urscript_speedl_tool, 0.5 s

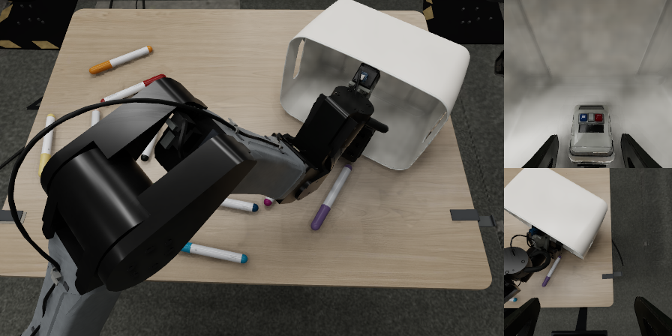R 272 253 225, 1 88 47, 100 2 -5, 92. L 165 530 367, 48 48 74, 83 3 -56, 59. Camera 567, -2 90 44, 100 2 0

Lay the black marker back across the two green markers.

speedl(in_tool([0.000, 0.000, 0.000, 0.00, 0.00, 0.00]), a=5) # right
rq_move(0) # right
speedl(in_tool([-0.043, -0.018, -0.212, -0.01, -0.02, 0.00]), a=5) # left
rq_move(90) # left
